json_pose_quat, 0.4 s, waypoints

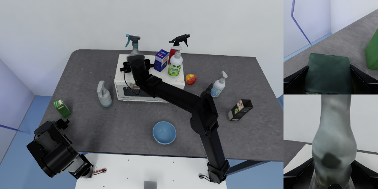R 509 90 236, 95 19 -23, 20 -98 0, 54. L 204 531 29, 57 64 -51, 74 -67 -1, 58. Camera -125 41 845, 56 1 -83, 3 -100 1
{"right": {"position": [0.509, 0.090, 0.236], "rotation": [0.061, -0.781, -0.081, -0.616], "gripper": 0.054}, "left": {"position": [0.204, 0.531, 0.029], "rotation": [0.204, -0.795, -0.352, -0.451], "gripper": 0.058}}

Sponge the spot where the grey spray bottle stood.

{"right": {"position": [0.512, 0.087, 0.228], "rotation": [0.055, -0.780, -0.072, -0.620], "gripper": 0.014}, "left": {"position": [0.203, 0.536, 0.015], "rotation": [0.209, -0.788, -0.357, -0.456], "gripper": 0.019}}
